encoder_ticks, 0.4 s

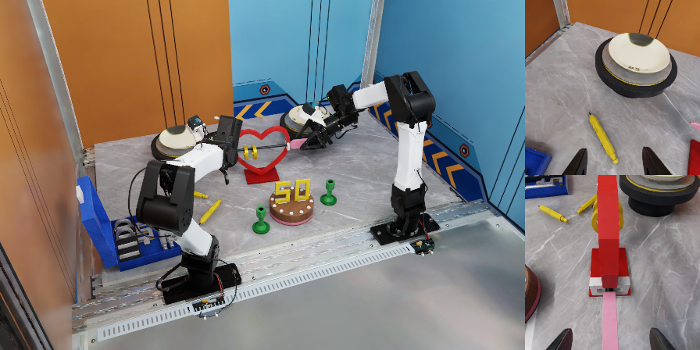R joints 6 101 66 -27 -56 -60, 366 -125 123, 16 85 -50, 98 -18 1, 60. L joints -37 60 42 -23 -44 -39, 302 227 191, 85 23 -48, 32 -94 10, 44. Camera -760 404 920, 75 -26 -60, -33 -94 0
2117,3200,2800,1738,1410,1369,60,1628,2733,2523,1790,1551,1610,44

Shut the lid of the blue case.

2047,3102,2759,1706,1406,1353,60,1798,2715,2640,1467,1536,1428,58
